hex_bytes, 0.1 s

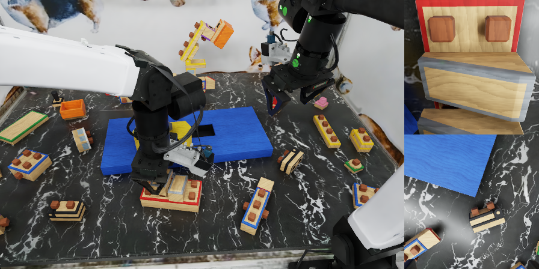R 184 320 451, -7 99 15, 89 -1 45, 83. L -90 437 350, -2 100 -1, -14 -1 -99, 63. Camera 505, 0 67 74, 100 0 0

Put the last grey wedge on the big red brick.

8008008008008008001837FE7FE811800800800C0D
